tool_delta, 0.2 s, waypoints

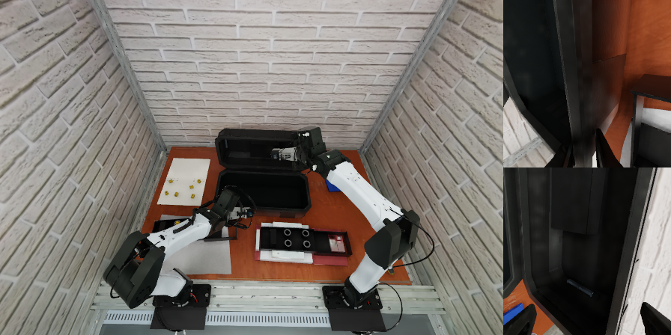R 178 595 583, -11 57 81, -8 -82 57, 92. L -100 800 433, 3 75 66, -5 66 -75, 20. Camera 895, 1 78 63, 100 -1 0

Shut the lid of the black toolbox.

R502507512501502498501 L500500500500500500480
